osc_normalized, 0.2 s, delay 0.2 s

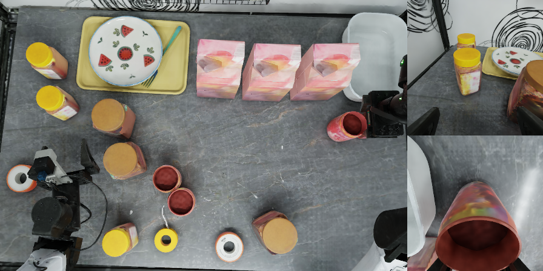R 442 -411 84, 1 1 -100, -100 -3 -1, 56. L 356 323 109, 95 21 -23, 22 -98 3, 90. Camera 277 3 865, 15 -1 -99, 2 -100 1

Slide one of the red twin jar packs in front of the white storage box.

[0.002, -0.007, -0.002, 0.003, -0.003, 0.001, -0.23, 0.000, 0.000, 0.000, 0.000, 0.000, 0.000, -1.00]
